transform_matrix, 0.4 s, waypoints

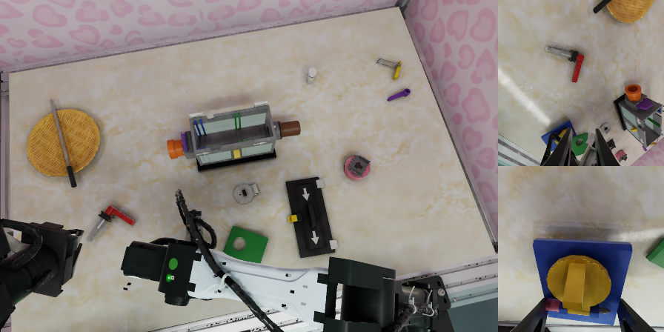R 150 120 41, -6 10 -99, -18 -98 -9, 65. L 248 289 198, 39 -14 -91, 82 -39 41, 22. Camera 156 3 767, 27 -6 -96, -21 -98 0
right matrix: 0.982 -0.176 -0.062 0.150 -0.170 -0.981 0.099 0.120 -0.078 -0.086 -0.993 0.041; gripper: 0.065
left matrix: 0.409 0.824 0.392 0.248 0.912 -0.388 -0.136 0.289 0.040 0.412 -0.910 0.198; gripper: 0.022

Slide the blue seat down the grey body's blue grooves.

right matrix: 0.789 -0.588 -0.177 0.181 -0.501 -0.783 0.368 0.066 -0.355 -0.202 -0.913 0.085; gripper: 0.050
left matrix: 0.414 0.819 0.396 0.247 0.909 -0.393 -0.138 0.286 0.042 0.418 -0.908 0.198
